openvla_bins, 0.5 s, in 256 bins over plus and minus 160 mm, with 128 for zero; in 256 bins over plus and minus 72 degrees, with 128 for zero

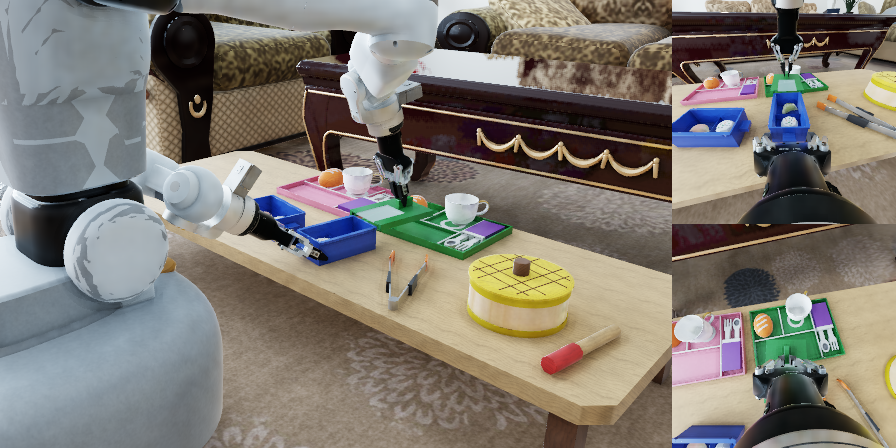R 140 -47 1391, 23 82 53, 58 32 -75, 12. L -43 54 1290, 66 36 66, 58 31 -75, 76. Camera 733, 1 -93 -37

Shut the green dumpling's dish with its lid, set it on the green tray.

132 127 131 128 128 128 0 128 128 129 128 128 128 89
